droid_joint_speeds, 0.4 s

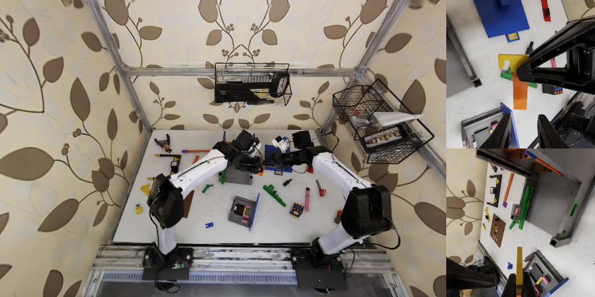R joints 11 93 72 -39 -47 21, 351 -113 196, 20 79 -58, 15 -61 -78, 4. L joints -45 106 98 -46 19 -26, 308 -71 211, 16 -61 -77, -45 -74 49, 29. Camera -127 70 889, 63 1 -78, 1 -100 -1

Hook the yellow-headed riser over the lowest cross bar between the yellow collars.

[0.00, 0.00, 0.00, 0.00, 0.00, 0.00, 1.00, 0.00, 0.01, 0.01, 0.00, 0.00, 0.00, 0.68]
